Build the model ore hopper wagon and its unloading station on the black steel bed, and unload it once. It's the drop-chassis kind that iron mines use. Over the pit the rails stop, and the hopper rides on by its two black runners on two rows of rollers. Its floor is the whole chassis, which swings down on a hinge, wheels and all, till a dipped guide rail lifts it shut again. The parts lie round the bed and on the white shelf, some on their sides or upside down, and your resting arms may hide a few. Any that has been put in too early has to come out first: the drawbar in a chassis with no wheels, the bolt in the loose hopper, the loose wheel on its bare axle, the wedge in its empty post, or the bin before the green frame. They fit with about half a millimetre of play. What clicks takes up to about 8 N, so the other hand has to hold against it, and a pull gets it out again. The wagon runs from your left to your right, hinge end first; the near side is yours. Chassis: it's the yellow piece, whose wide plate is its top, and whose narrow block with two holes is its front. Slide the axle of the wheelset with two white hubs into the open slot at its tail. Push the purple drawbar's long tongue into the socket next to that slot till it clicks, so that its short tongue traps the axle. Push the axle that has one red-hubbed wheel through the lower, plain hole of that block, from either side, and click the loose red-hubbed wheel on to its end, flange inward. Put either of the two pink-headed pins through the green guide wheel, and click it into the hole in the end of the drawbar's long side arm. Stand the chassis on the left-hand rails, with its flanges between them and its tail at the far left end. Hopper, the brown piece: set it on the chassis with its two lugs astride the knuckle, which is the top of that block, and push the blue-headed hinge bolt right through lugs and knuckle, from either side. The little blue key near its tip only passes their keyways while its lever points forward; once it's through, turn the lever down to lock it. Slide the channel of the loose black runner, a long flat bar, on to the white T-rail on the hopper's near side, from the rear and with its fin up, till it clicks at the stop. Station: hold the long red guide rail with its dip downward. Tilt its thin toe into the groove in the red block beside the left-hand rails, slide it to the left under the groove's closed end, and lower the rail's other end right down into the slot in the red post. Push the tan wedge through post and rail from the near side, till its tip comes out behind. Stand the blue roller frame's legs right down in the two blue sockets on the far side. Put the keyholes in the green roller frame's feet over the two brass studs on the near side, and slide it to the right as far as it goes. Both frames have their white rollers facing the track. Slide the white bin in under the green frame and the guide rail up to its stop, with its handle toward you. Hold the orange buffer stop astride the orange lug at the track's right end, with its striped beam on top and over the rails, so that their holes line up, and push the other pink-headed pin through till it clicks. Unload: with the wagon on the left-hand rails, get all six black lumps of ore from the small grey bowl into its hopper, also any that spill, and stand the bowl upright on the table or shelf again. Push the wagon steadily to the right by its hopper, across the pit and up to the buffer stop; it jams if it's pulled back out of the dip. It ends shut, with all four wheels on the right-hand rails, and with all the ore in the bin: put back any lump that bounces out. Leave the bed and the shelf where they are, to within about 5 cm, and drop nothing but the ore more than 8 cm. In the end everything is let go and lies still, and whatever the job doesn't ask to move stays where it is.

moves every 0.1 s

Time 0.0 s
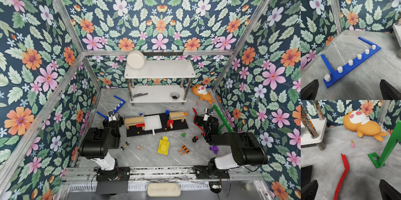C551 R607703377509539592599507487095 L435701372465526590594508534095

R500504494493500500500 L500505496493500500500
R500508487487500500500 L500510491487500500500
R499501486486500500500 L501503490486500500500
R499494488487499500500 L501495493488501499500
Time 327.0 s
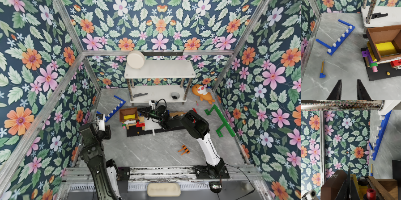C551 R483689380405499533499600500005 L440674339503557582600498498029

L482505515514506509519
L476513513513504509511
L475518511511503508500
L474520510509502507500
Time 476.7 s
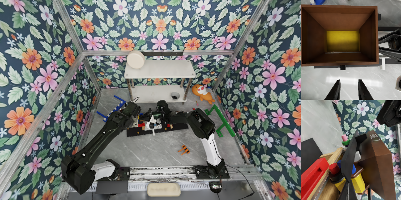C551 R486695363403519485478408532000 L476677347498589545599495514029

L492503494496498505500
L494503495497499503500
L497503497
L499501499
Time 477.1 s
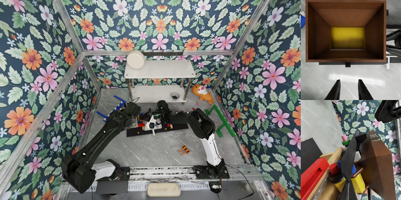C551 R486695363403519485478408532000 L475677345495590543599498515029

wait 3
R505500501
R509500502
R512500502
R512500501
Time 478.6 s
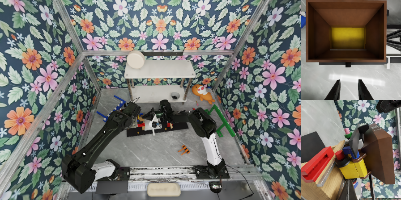C551 R491696366403519488478408532000 L475677345495590543599498515029

R505493492
R505493492
R504494494
R503496496
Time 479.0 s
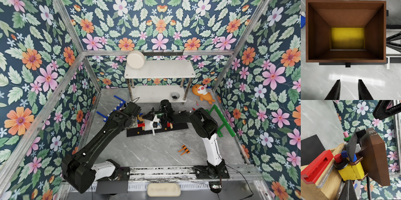C551 R492694365403518486478408531000 L475677346495590543599498515029

R502500498
R501502499
R500503500
R500502500
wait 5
R508499509495506498500
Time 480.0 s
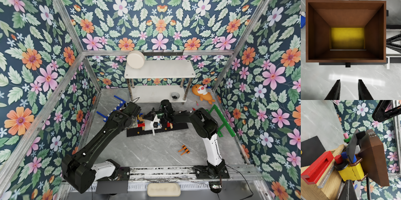C551 R493694364403518485478408532000 L475677346495590543599498515029

R516496518491511496500
R524493525486516494500
R528488530485519493500
R529489528483519493500
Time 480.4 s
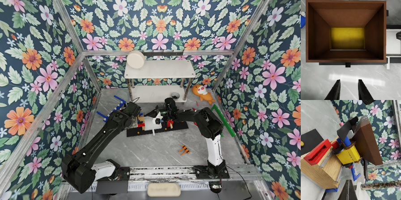C551 R500692371403522496478413544000 L475677346495590543599498515029

R529493526482520493500
R530498524481520493500
R531500523480520493500
R532499522480521494500
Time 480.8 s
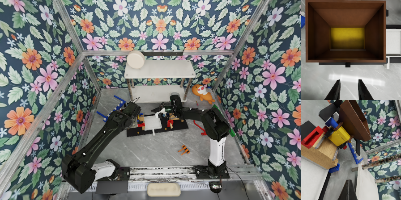C551 R510690378405529509482423561000 L475677346495590543599498515029

R534498521480521494500
R535499518481521495500
R535499517481521495500
R536501515481522496500
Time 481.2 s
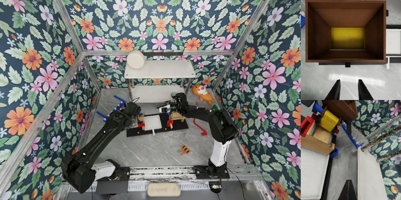C551 R521688383410536522492434575000 L475677346495590543599498515029

R537501514481522496500
R538501512481522496500
R539501511481522497500
R540502509482522497500
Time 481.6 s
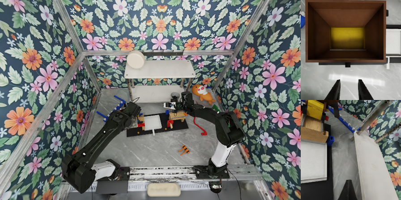C551 R533687387417544534506447585000 L475677346495590543599498515029

R540503507482522497500
R540504505482523498538
R540504504482523498538
R541504501483523498525
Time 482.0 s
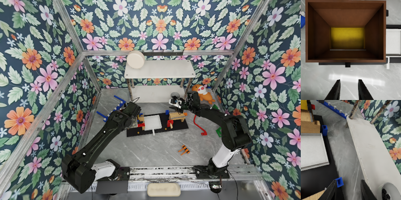C551 R545686388426552543524461589037 L475677346495590543599498515029

R541504500483523499500
R542504498483523499500
R542505497483524499500
R542505495484524499500
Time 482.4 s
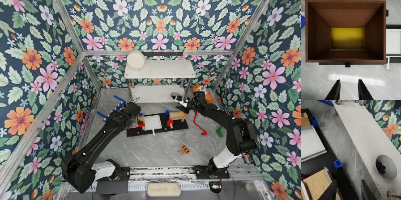C551 R558686388437560550542473586037 L475677346495590543599498515029

R541506492484524499500
R541506490485524499500
R541506489485524500500
R541507487485524500500
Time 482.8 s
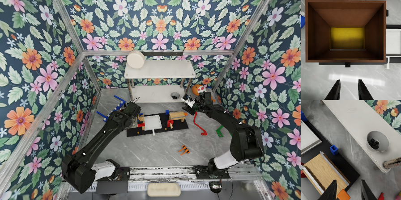C551 R570686385449567554561484578037 L475677346495590543599498515029

R541507486485524500500
R540507483485524500500
R540507481486525500500
R539507479486525500500
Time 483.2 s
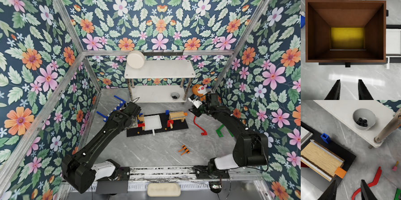C551 R582686380461574555577493563037 L475677346495590543599498515029

R539507478486525499500
R538508477487525499500
R538509476487525499500
R538511477487526499500
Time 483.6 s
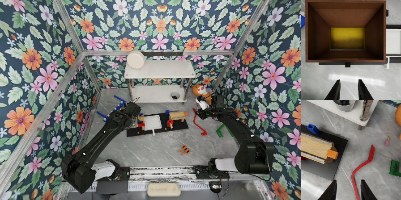C551 R594686373475580554590499544037 L475677346495590543599498515029

R539512481487527499500
R534515501493523499500
R529516520498519499500
R525517536503516499500
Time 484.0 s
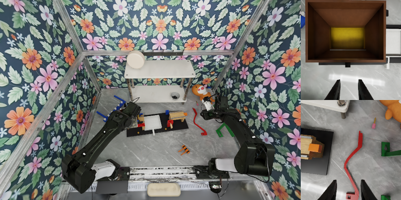C551 R603690372486584552597501525037 L475677346495590543599498515029

R518513533504512499500
R512512538506508499500
R507513543507504498500
R505519549506502498500
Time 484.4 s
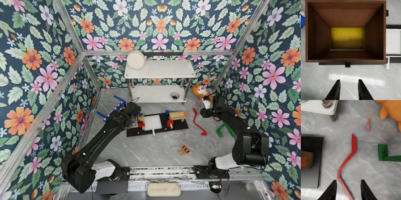C551 R605697379489584553598501519037 L475677346495590543599498515029

R504524549505501498500
R503519548506501499500
R502515545507501499500
R501509537506501499500
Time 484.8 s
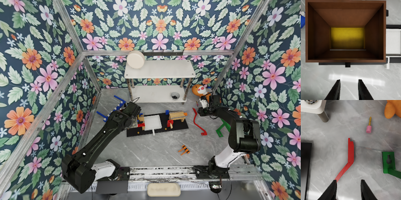C551 R606707388489585551598502518037 L475677346495590543599498515029

R500509528504501499500
R499509521502501499500
R498510517501501499500
R498511514500501499500
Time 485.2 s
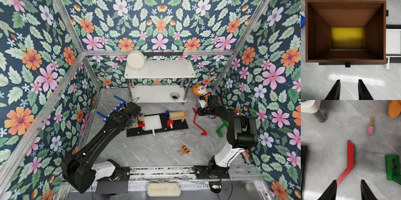C551 R606711390489586550598502518037 L475677346495590543599498515029

R499510514500500499500
R500508514500500499500
R500508514500501499500
R499508513500500498500
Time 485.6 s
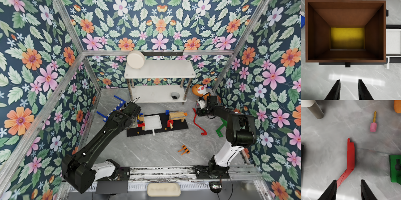C551 R606714390488587548598503518037 L475677346495590543599498515029

R499509512499500499500
R499507512
R499505512
R499503511
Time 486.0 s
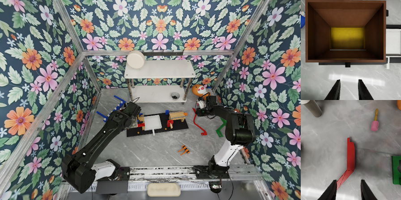C551 R606715391488588547598504518037 L475677346495590543599498515029

R499502510
R499502510
R499502510
R499502508
R500501505
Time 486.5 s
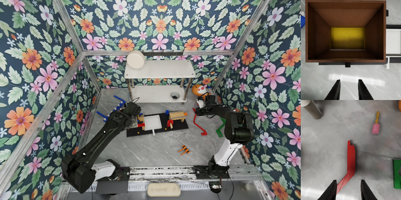C551 R605716393488588547598503519037 L475677346495590543599498515029

R501500504
R501499503
R501499503
hold
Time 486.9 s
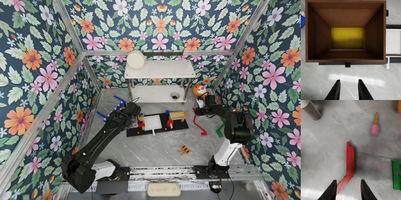C551 R605716393489588547598502518037 L475677346495590543599498515029

hold
hold
hold
R500503509503501499500
R501506516505501499500
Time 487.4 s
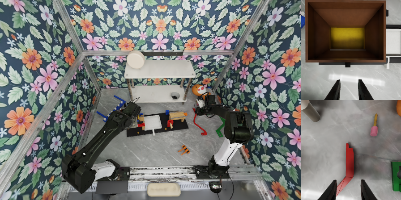C551 R605716395490587548598502518037 L475677346495590543599498515029

R501507517505501499500
R500509513503501499500
R499507509
R498507506500500500500
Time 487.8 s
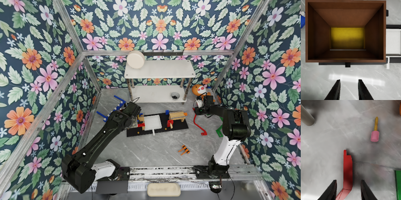C551 R605720398491586550599501517037 L475677346495590543599498515029

R498508504
R499506503
R499506501
R499506501499499500500
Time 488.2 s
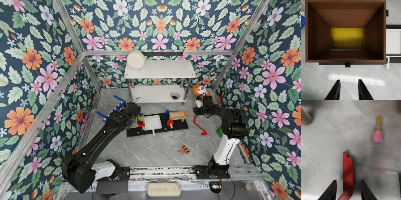C551 R605722399490586549599501517037 L475677346495590543599498515029

R498508501
R498508500
R498505499
R498502500
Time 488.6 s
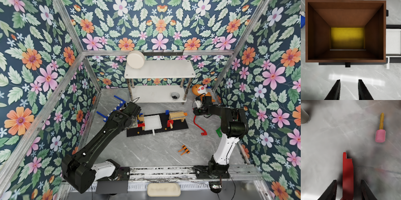C551 R605724399490587549599501517037 L475677346495590543599498515029

hold
R499501499
R499501499
R500501499
R499502498
R499501499
R499501498
R500502498
R500502498
R500502498
R500502498
R500502498499500500462
R500502498498500500462
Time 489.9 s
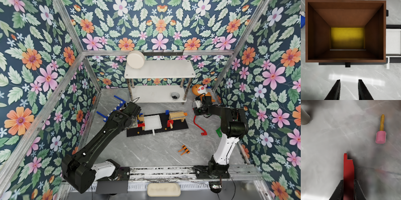C551 R605724399490587549598501517016 L475677346495590543599498515029

R500502498498500500484
R500501498499500500486
R500501498499500500486
R500501498499500500486
R500501498
R500501498
R500501498
R500501498
R500501498
R500501498
R500501498
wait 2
R499487498 L496500490498500501500
R498473498500498500490 L493500479495500501500
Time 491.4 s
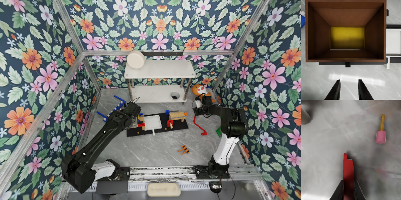C551 R605724399490587548598501518015 L475678345495591542599499515029

R489462495503493498490 L490500472494500502500
R479451495508488496490 L489498468493500502500
R477448501512486496490 L490498472494499501500
R474449500515485495490 L501495475494501496500
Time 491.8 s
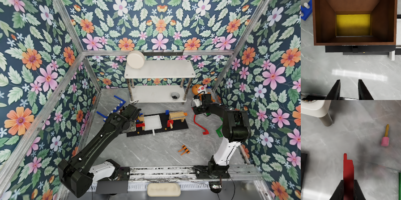C551 R599714397488586549596498527015 L473677338494593537599501514029

R475455496514484495490 L512492476494504490500
R477462495512486495490 L516491479495505489500
R475458496515484495490 L525491488494507486500
R474454496517483495490 L532492496491508485500
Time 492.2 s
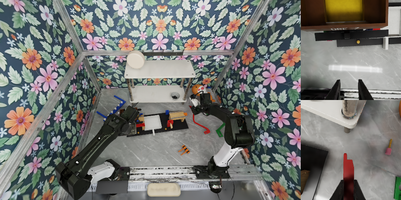C551 R592706393485583553591490541015 L477677333504595531599493509029

R478459496515486496490 L532492501492508486500
R475455497517484496490 L538492507492510485500
R474455494518483496490 L542492510492512483500
R477461493516485497490 L538490511494511484500
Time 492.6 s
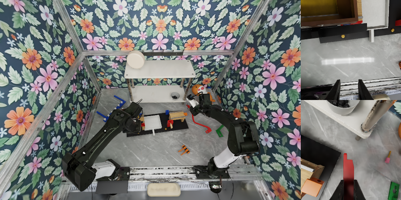C551 R585698389480579558583481553015 L487678334518597519598482503029

R475457493518484497490 L539492514494510484500
R474454492519483496490 L539492514493510484500
R477460493518486497490 L534492513495509486500
R475456491519485497490 L535493515494509484500
